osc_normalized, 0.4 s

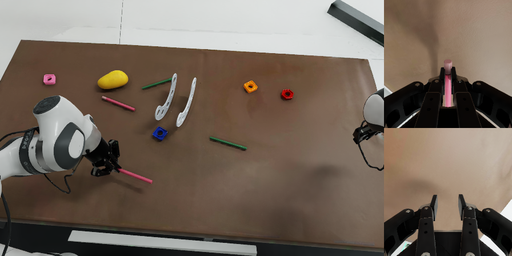R 442 -529 153, 1 -1 -100, 41 -91 1, 36. L 328 259 54, -9 -28 -95, 95 -30 0, 11. Camera 14 -5 929, 48 2 -87, 6 -100 1

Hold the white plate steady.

[0.015, 0.299, -0.006, -0.022, -0.078, -0.078, 0.20, 0.202, 0.097, 0.187, -0.001, -0.009, 0.025, 1.00]
